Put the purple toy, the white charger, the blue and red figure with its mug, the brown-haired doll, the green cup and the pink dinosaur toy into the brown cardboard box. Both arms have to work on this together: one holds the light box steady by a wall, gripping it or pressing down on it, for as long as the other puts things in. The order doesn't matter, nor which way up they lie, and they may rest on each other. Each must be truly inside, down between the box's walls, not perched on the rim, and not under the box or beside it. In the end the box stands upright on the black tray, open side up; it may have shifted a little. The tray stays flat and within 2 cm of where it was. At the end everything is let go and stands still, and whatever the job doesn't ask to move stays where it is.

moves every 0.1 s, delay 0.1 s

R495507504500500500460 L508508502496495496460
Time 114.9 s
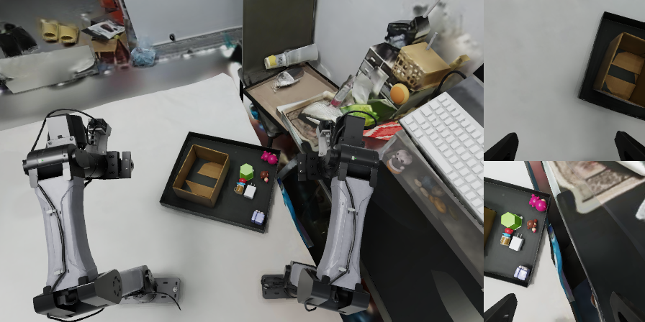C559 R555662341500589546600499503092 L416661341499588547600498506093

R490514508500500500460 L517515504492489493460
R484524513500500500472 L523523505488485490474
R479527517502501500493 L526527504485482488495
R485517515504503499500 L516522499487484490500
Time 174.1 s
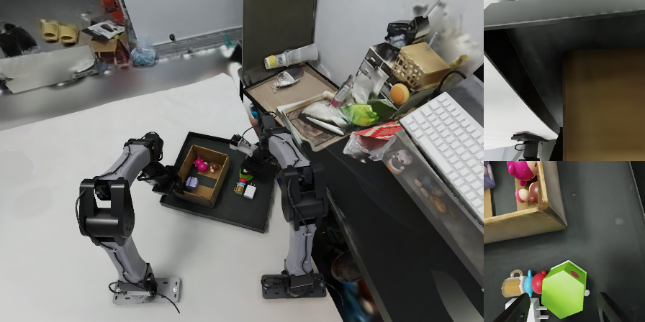C559 R507721374457590510544511589066 L452720347547587486534497594004

R499526501501506499500
R499517506502504499500
R499509508502504499500
R499504508502503499500
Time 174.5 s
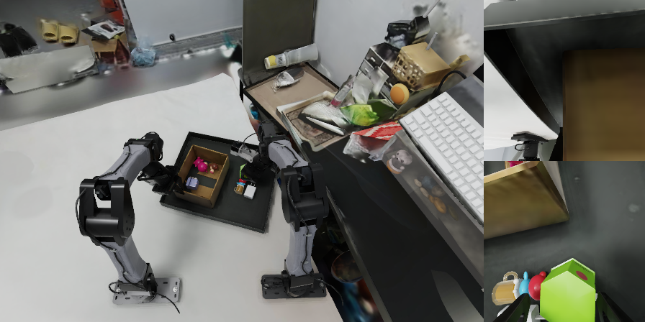C559 R507727373457590511547511588066 L452720347547587486534497594004

R500505505500503499500
R500506503499503499460
R500506502499503499460
R500506502499502499460
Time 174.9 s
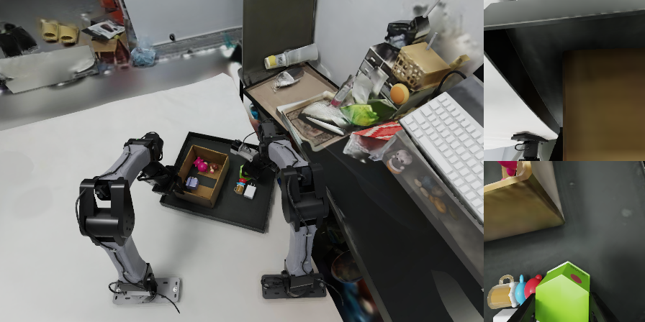C559 R507726374457589513547510588048 L452720347547587486534497594004

R500506502499502499460
R500506501499502499460
R499506501499502499460
R501490505
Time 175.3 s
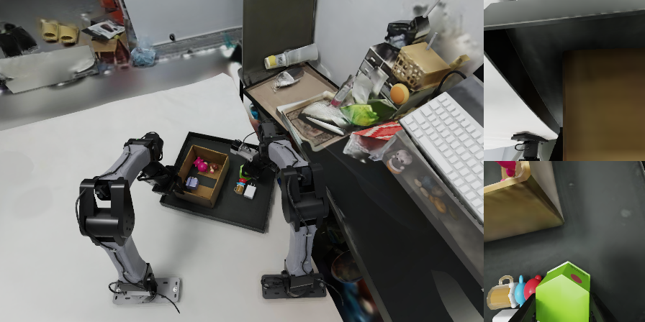C559 R507726374457589513547510588048 L452720347547587486534497594004

R503474509
R503452515
R504435517
R498432504499502501490
R490436490498501501490
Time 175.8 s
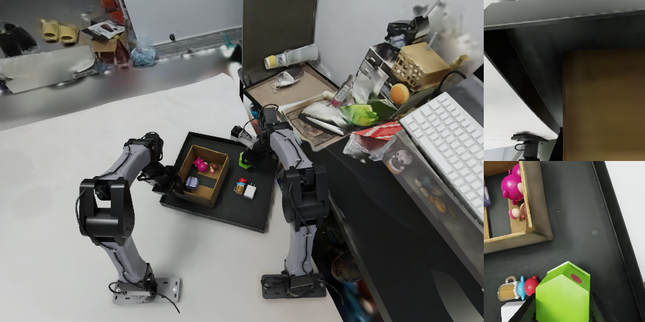C559 R507710381456588519548505588048 L452720347547587486534497594004

R474448473496499500490
R460450469496497499490
R450462470497495498490
R451475474497496497490
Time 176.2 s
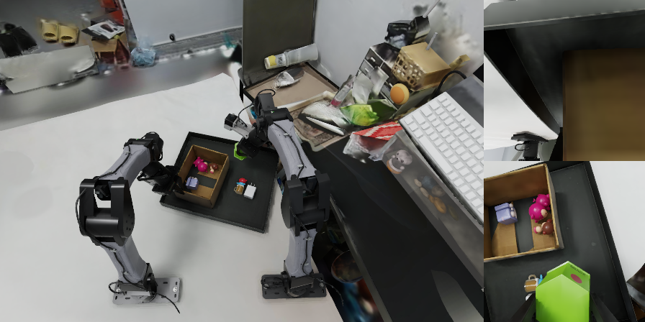C559 R499694377454587519544504589048 L452720347547587486534497594004

R459486479497498495490
R475493487497501495490
R473500491497500495490
R468510494497500494490
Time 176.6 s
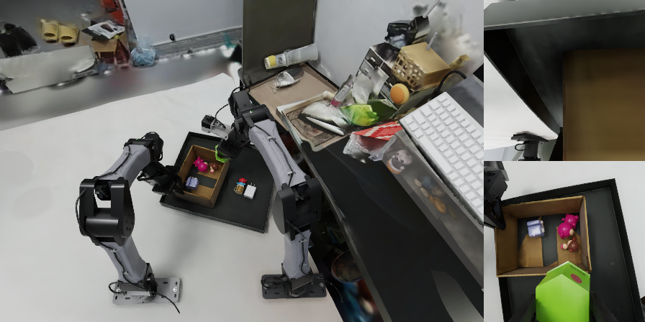C559 R486687371455588516538503592048 L452720347547587486534497594004

R460516494496498493490
R466520496495499493490
R471531498494499491490
R475538500493500490490
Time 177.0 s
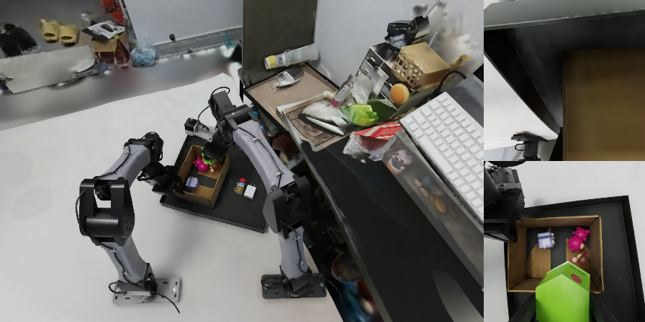C559 R475687368456589514533502594048 L452720347547587486534497594004

R471543501493499489490
R475537499494499491490
R485542496493499489490
R494546495492499487490
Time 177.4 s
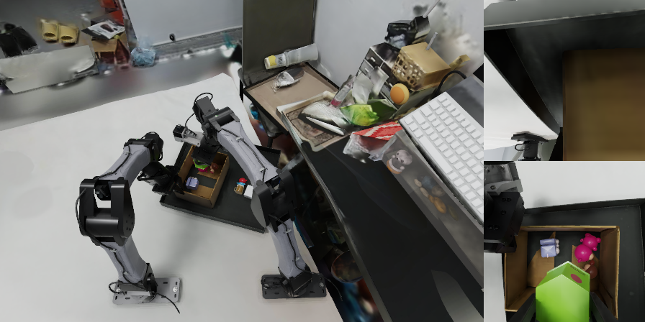C559 R467695368462592509529503596048 L452720347547587486534497594004

R497553496492498486490
R497547496493498487490
R502547492492497486490
R506544491491496486490
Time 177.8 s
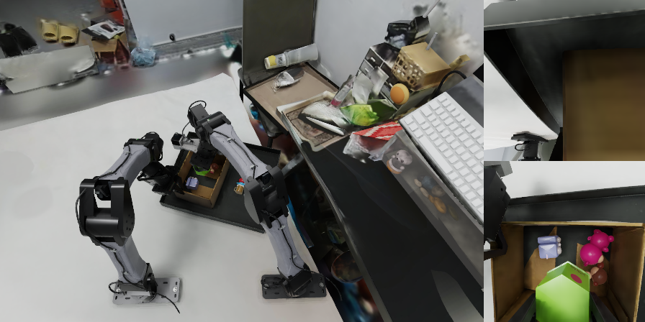C559 R466705367469595503528506596048 L452720347547587486534497594004

R508543491491496486490
R508542491491496486490
R507537490493497489490
R506531491495497491490
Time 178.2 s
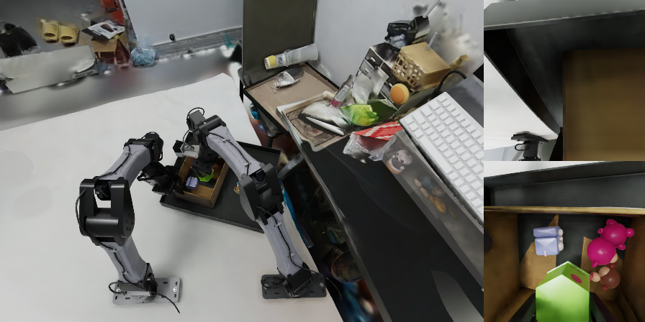C559 R468714366478597496527510596048 L452720347547587486534497594004

R505528491496498493490
R504528492497498494490
R502525494498498495490
R501521497499498496490
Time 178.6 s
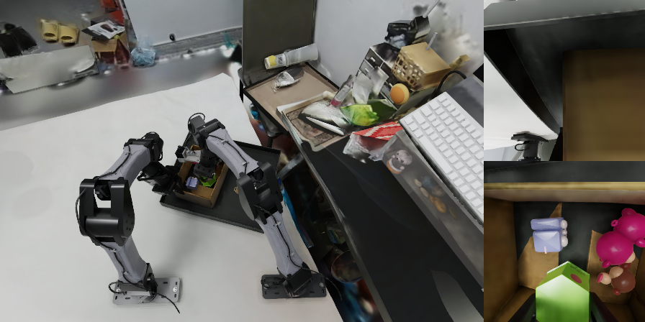C559 R470719363482598492526513596048 L452720347547587486534497594004

R500518498500499496490
R500517498500499496490
R500515497500499496490
R500512498500499497490
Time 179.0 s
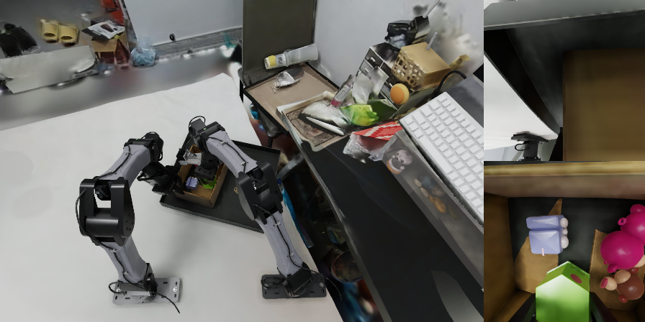C559 R470722363482598491526513596048 L452720347547587486534497594004

R499510498500499497490
R499509498500499497490
R499508498500499497490
R499508498500499497490
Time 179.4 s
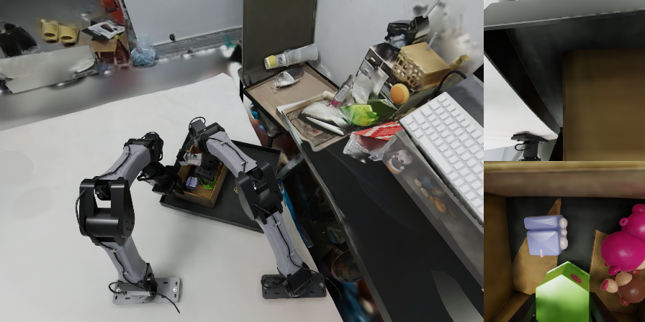C559 R470723363483598492526513596048 L452720347547587486534497594004

R500508497500499497490
R500508497500499497490
R500508497500499497490
R499506498
R499505498
R499505498
R499505497
R499505497
R499505497
R499505497
R499505497
R499505498
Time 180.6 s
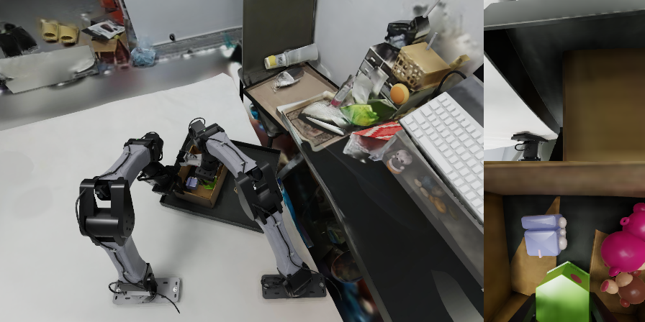C559 R470724363484598492526512596048 L452720347547587486534497594004

R500505498
R501505499
R501504500
R501504500
R501504500
R501504500
R500504500
R501504500499500499514
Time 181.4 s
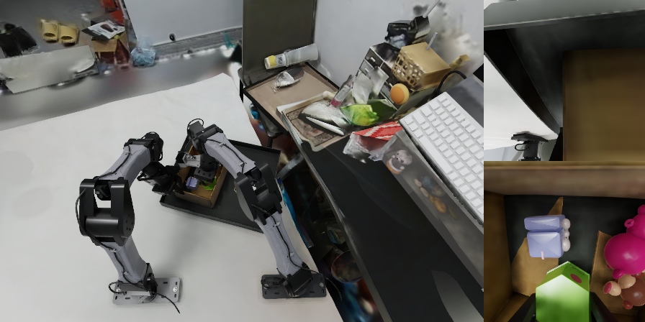C559 R470724362485599492525511596048 L452720347547587486534497594004

R501504500499500499509
R500503500499500499508
R500504500
R500504500
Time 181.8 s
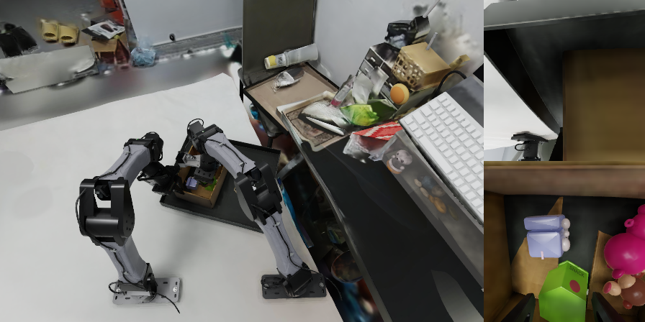C559 R470724362485599492525511596057 L452720347547587486534497594004

R500503500
R501489502500501504500
R501475504501501508500
R502454507503502514500
R500433508505502520500
R510421508507503524500
R518419506507502526500
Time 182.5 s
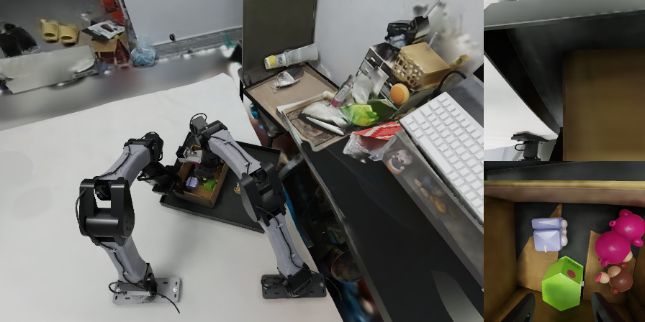C559 R471715364476597496525510596057 L452720347547587486534497594004

R528443499505501524500
R533467497504500523500
R533486495503499520500
R529497499505498519525
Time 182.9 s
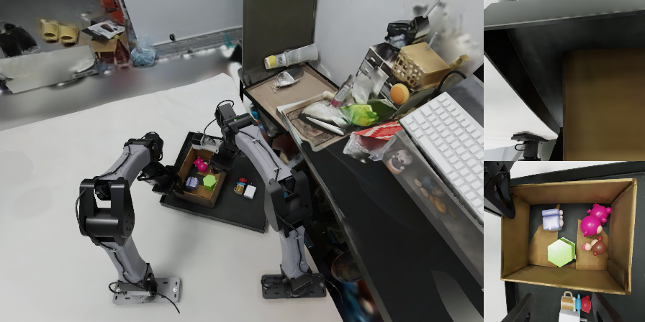C559 R483701363459591502528511595057 L452720347547587486534497594004

R526501503507498517525
R524503504508497516514
R521507506508497513500
R519512506507497511500
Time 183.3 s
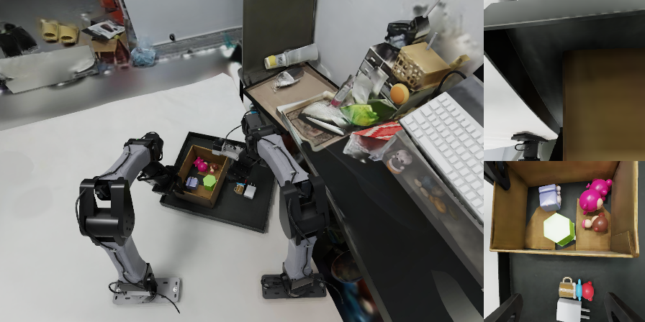C559 R495707361451587502528514595081 L452720347547587486534497594004

R517516506507497509500
R511517505506497508500
R506514506506498508500
R501511507506498508500
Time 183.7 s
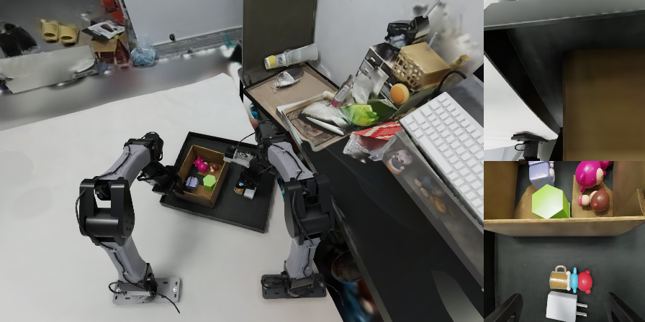C559 R502716360449586503527513595081 L452720347547587486534497594004

R499509506505498507500
R498508506504499507500
R497507506503499506500
R497507504502500506500
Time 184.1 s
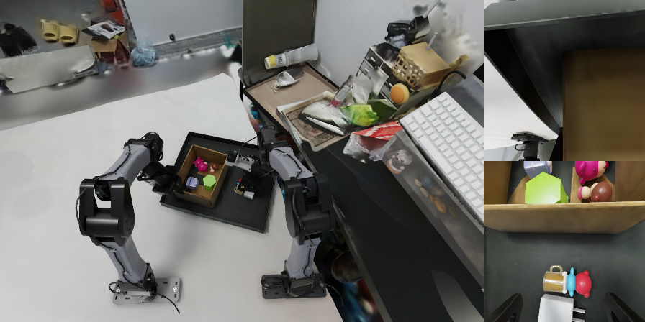C559 R503721360448585505525510596081 L452720347547587486534497594004

R497507504501500506500
R497508503500500506500
R497508503500500506500
R497509502499500506500
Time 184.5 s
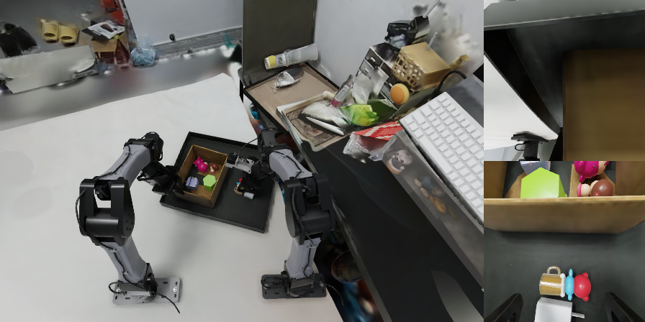C559 R503723361447585507525508596081 L452720347547587486534497594004

R497509501498500505500
R497506502498500505500
R497505502498500505500
R497504501498500505500
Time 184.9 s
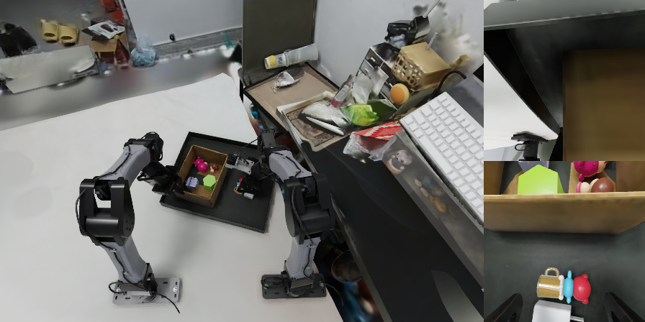C559 R503724361447584507525507597081 L452720347547587486534497594004

R497504501498500505500
R498504500498500505500
R498504500497500505500
R498504500497500505500
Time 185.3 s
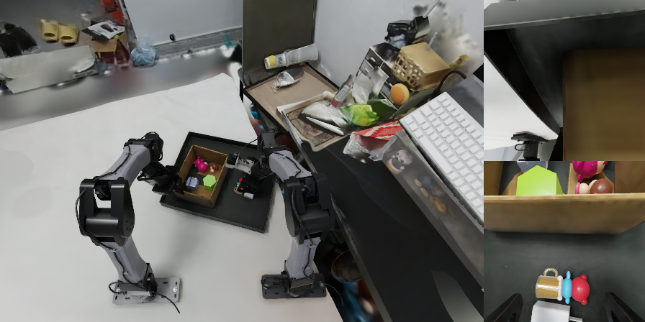C559 R502724361447584508525507597081 L452720347547587486534497594004

R498503500497500505500
R498504500497500505500
R497503500497500505500
R497503500497500505500
R498503500497500505500
R498503500497500505500
R498503500497500505500
R498503500497500505500
R498504500497500505500
R498503501498500504500
R498500501499500503500
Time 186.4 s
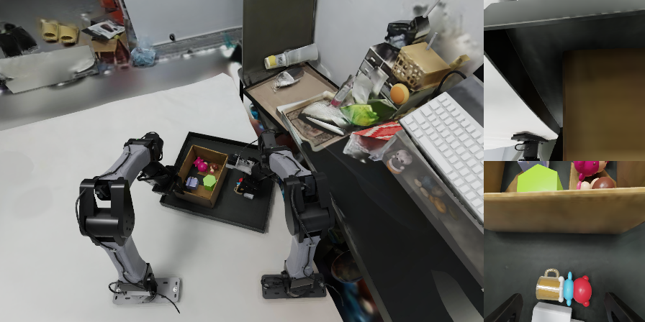C559 R502725361445583506525509596081 L452720347547587486534497594004

R497498501
R498498502
R498499502
R498499502
R498499502
R498499502
R497507502
R497515502
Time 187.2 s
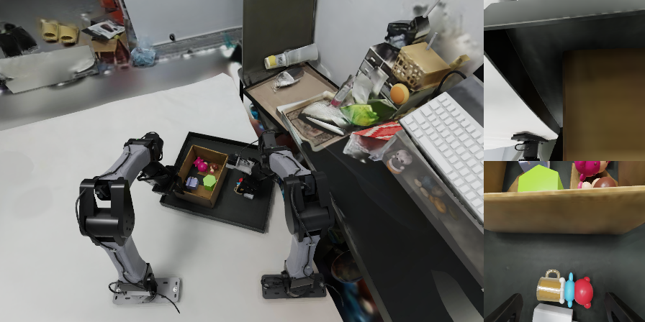C559 R502725361444583506525510596081 L452720347547587486534497594004

R497523501
R498527498
R498519499
R498509501
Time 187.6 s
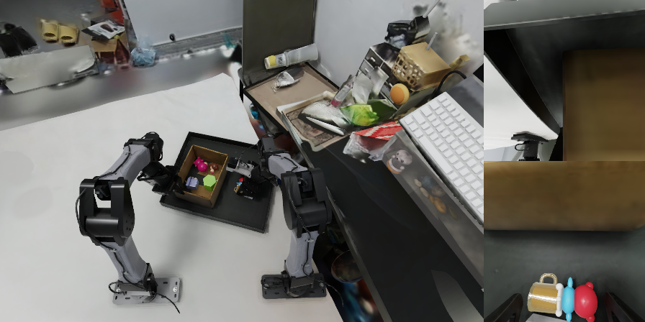C559 R502732360444583505525511596081 L452720347547587486534497594004

R498502502
R498502500
R499503498500500500460
R499503497499500500460
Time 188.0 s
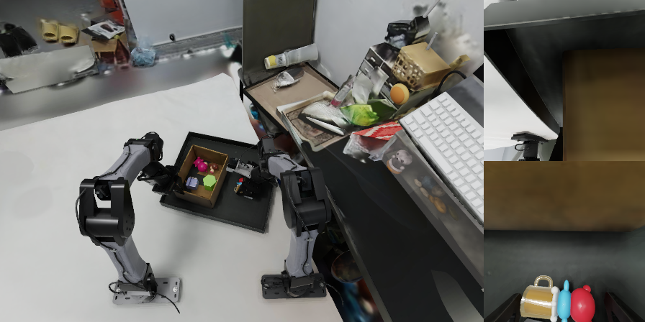C559 R502732362443582507525509596072 L452720347547587486534497594004

R499503497499500500460
R499503497499500500460
R499503497499500500460
R500487499
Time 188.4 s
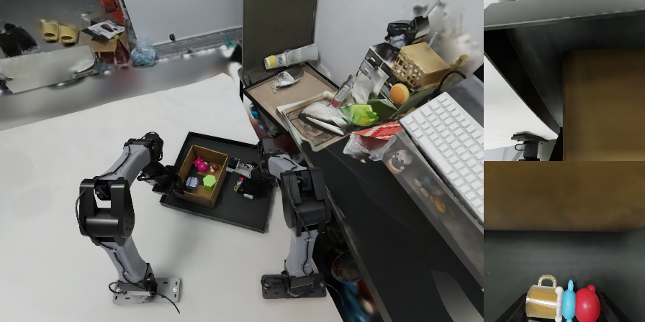C559 R502732362443582507525509596064 L452720347547587486534497594004

R500471500
R500448503
R500427506
R495413503
R491409497
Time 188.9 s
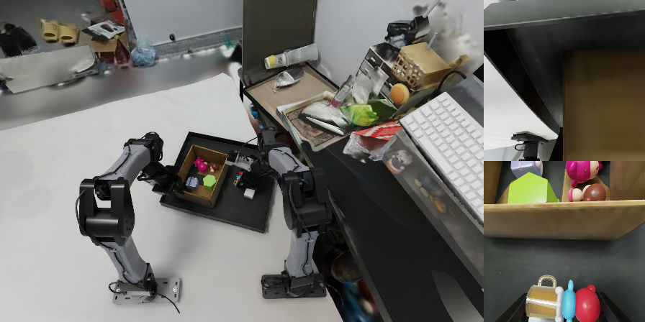C559 R501722365443582507525509596064 L452720347547587486534497594004

R476420488
R463432482495501500490
R453456478492501500490
R454473481491502500490
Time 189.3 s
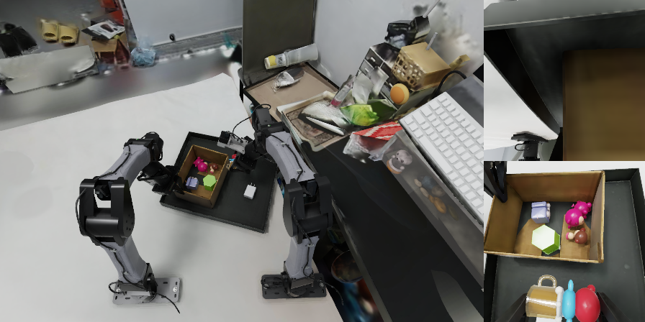C559 R493699367441581508522506597064 L452720347547587486534497594004

R459488487490503500490
R473496494491504499490
R473508497491504499490
R470513498491504500490
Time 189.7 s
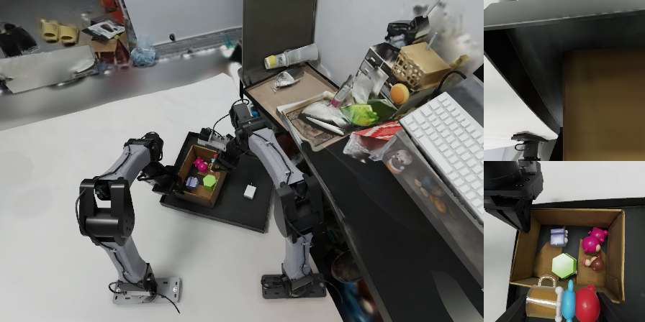C559 R480695364440580503521512597064 L452720347547587486534497594004

R462516499492503501490
R468510500495502502490
R469512504497502503490
R470514506497503505490
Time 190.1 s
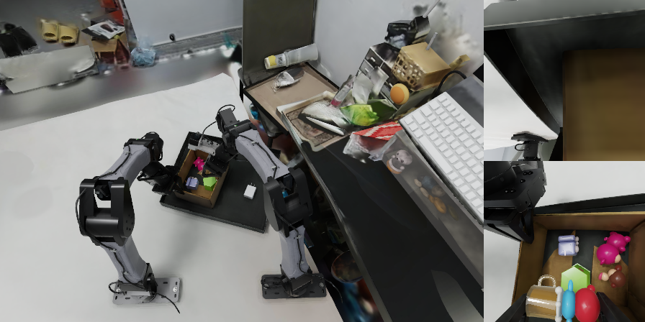C559 R472703362441581495521522595064 L452720347547587486534497594004

R465521508497502505490
R470517506497501504490
R474518504498501504490
R478514505499501505490
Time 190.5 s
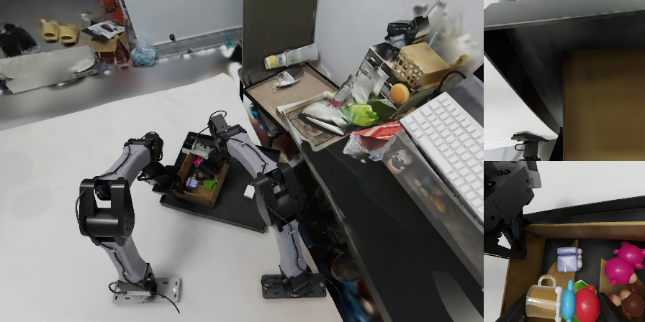C559 R465712362440580491522527594064 L452720347547587486534497594004

R479514505500501505490
R481517501499501504490
R485514498498501503490
R488513497
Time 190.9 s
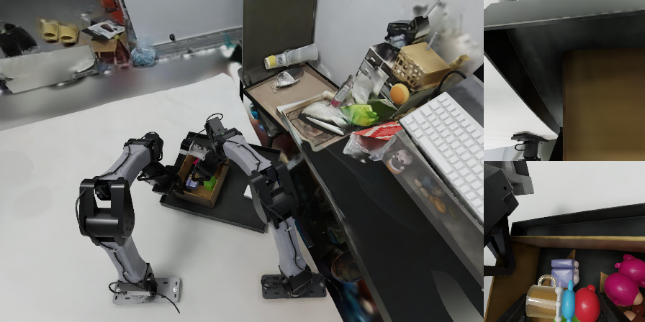C559 R461716364438578491521528594064 L452720347547587486534497594004

R490511498
R491512497
R491513496
R491513496
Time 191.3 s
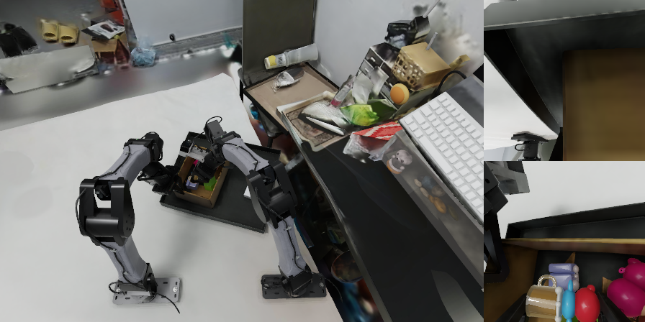C559 R460719364437577491521528594064 L452720347547587486534497594004

R491512496
R491512495
R492510496
R492507496
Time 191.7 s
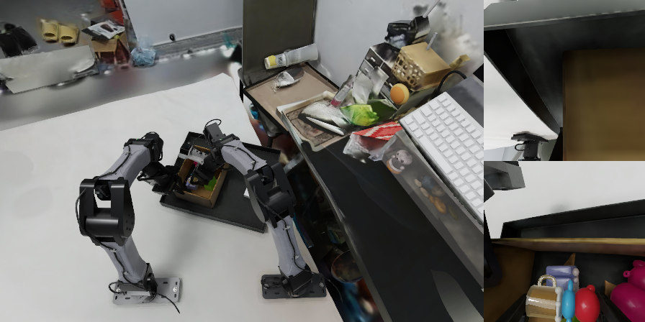C559 R459722364437577491521528594064 L452720347547587486534497594004

R493505497
R494504496
R494504496
R495504496
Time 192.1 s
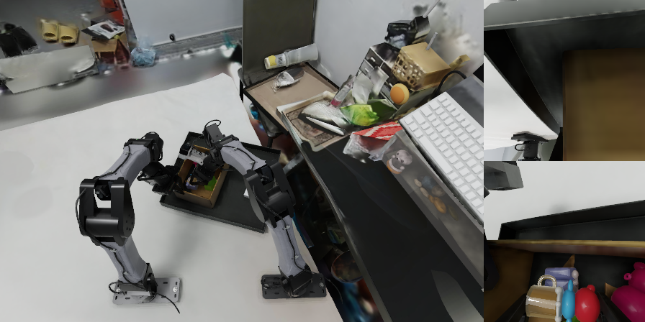C559 R458723364436577492521528594064 L452720347547587486534497594004

R495504495
R494504495
R494504495
R494503496
R495504496
R495504496
R495504496
R495503496
R495504496
R495503496
R496503497
R496503497
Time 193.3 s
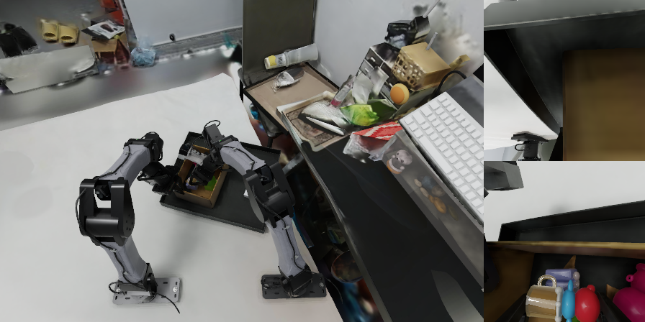C559 R458723364436577491521528594064 L452720347547587486534497594004

R496503497
R496503497
R496502497
R497503497
R497502497
R498502498
R498501498
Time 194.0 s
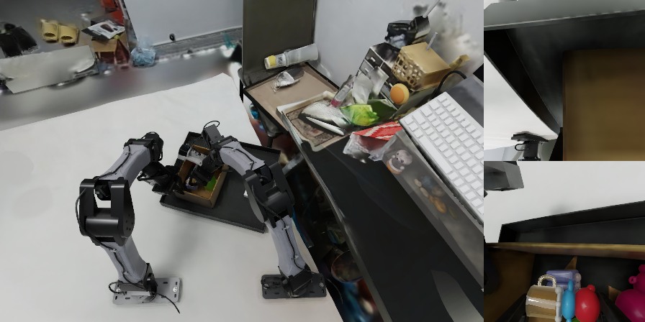C559 R457723363436577491521529593064 L452720347547587486534497594004

R498501498
R498502498499500500514
R498501498499500500509
R498501498499500500508
R498501498
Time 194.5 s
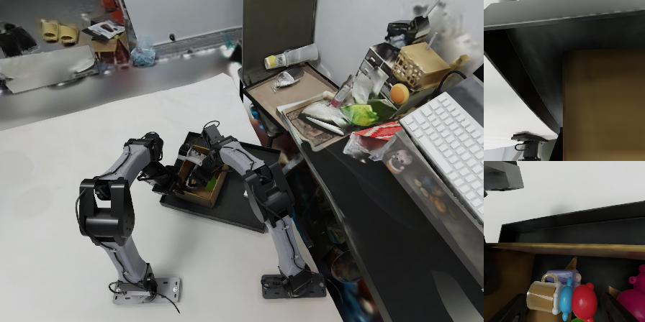C559 R457723363436577491521529593073 L452720347547587486534497594004

R498501498
R498502498
R503486501
R508470504
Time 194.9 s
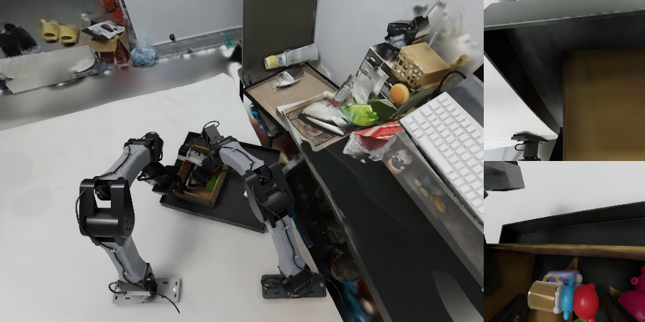C559 R457723363436577491521529593073 L452720347547587486534497594004

R513454508498507497500
R516442510498513495500
R522442508496520493500
R528442508496525490500
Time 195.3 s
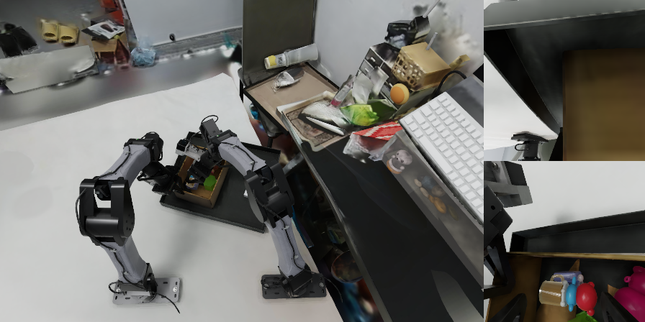C559 R457716364437577490526532591073 L452720347547587486534497594004

R535444508497528489500
R539447508498529488500
R545456505498530488480
R549463503498530487480
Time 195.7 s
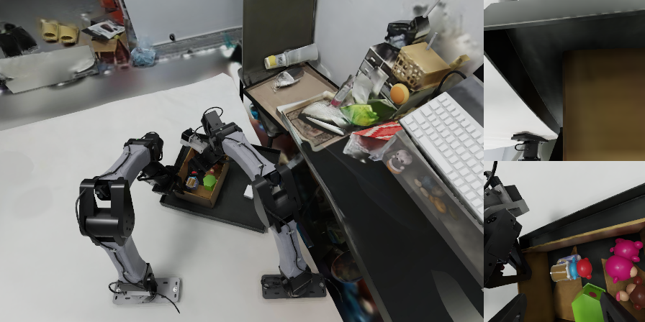C559 R463706364443582498548536580068 L452720347547587486534497594004

R551472499498531487489
R554481495497531486500
R554489494497531486500
R554492495497530486500
